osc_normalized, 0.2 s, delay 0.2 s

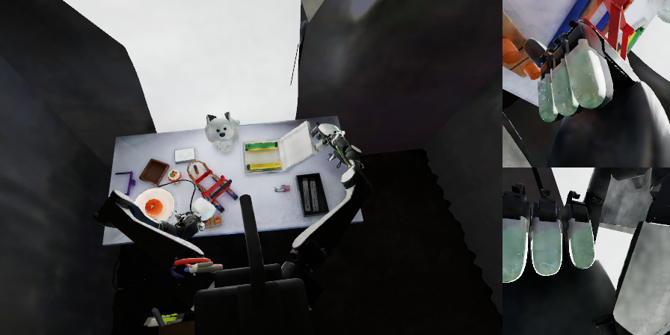R 566 -342 106, 7 88 -47, -100 8 -1, 40, tips 29 100 70, 35 37 77, 15 70 -3, 30 67 -19, 44 66 -31. L 241 183 36, -6 4 -100, 84 -53 -7, 39, tips 7 -107 87, 6 -43 90, 16 -80 19, 36 -79 13, 54 -79 7. Camera -182 -5 1281, 48 -3 -88, -9 -100 -1

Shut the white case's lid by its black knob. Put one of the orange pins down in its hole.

[-0.001, -0.003, 0.000, -0.008, -0.003, 0.001, 0.04, 0.000, 0.000, 0.000, 0.000, 0.000, 0.000, 0.000, 0.000, 0.000, 0.000, 0.000, 0.000, 0.000, 0.000, 0.000, 0.009, 0.006, 0.005, 0.003, -0.008, -0.001, 1.00, 0.000, 0.000, 0.000, 0.000, 0.000, 0.000, 0.000, 0.000, 0.000, 0.000, 0.000, 0.000, 0.000, 0.000, 0.000]
